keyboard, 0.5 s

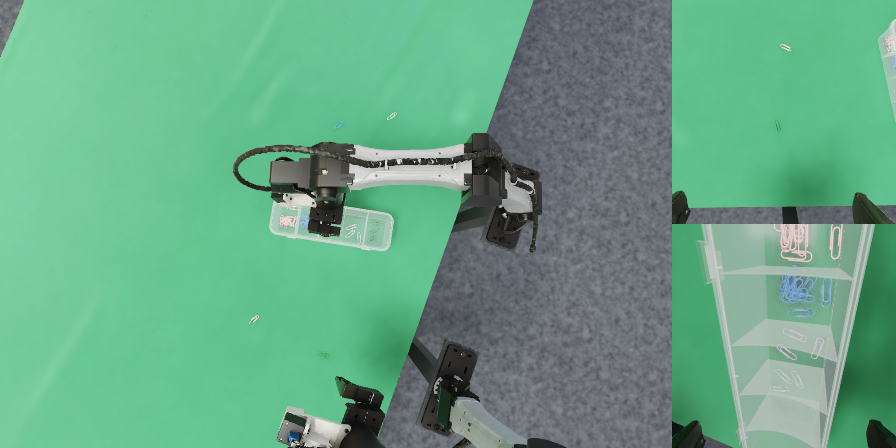R -19 844 94, -2 97 -26, 13 26 96, 93. L -11 649 -245, -41 89 19, 36 -3 93, 93. Camera 961, 0 100 8, 100 0 0

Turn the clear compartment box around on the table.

R> d1 f28 s5 e1
